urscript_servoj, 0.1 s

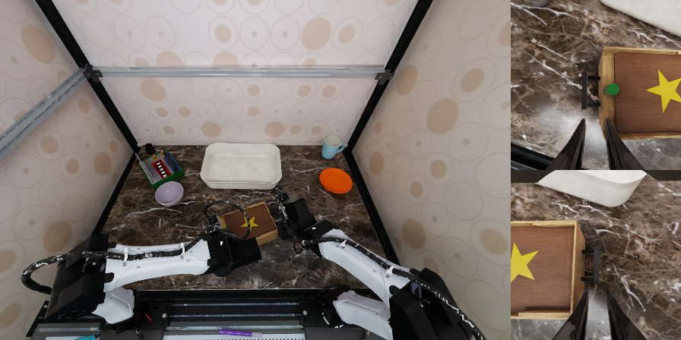R joints 30 70 35 -19 5 7, 274 -169 85, 54 21 -81, 35 -94 -1, 26. L joints -70 98 64 -54 -35 -91, 191 49 94, 56 15 -82, 34 -94 6, 26. Camera -58 -53 795, 64 -2 -77, -1 -100 1
servoj([0.5248, 1.2295, 0.6102, -0.3376, 0.0841, 0.1202]) # right
rq_move(184) # right
servoj([-1.2286, 1.7117, 1.1197, -0.9365, -0.6164, -1.5921]) # left
rq_move(182) # left

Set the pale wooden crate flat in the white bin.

servoj([0.5242, 1.2234, 0.6093, -0.3326, 0.0839, 0.1148]) # right
servoj([-1.2245, 1.7128, 1.0913, -0.9688, -0.6305, -1.5847]) # left
rq_move(184) # left
